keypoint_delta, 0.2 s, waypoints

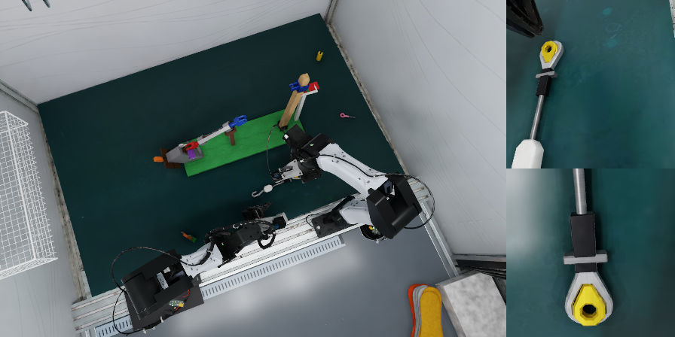R 164 1049 256, -3 100 -1, -36 0 93, 5. L 58 1046 121, 63 52 58, 42 40 -82, 51. Camera 1093, 0 97 25, 100 0 0

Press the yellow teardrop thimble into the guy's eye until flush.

R496508498502500496499500504 L500500500502502496498498504
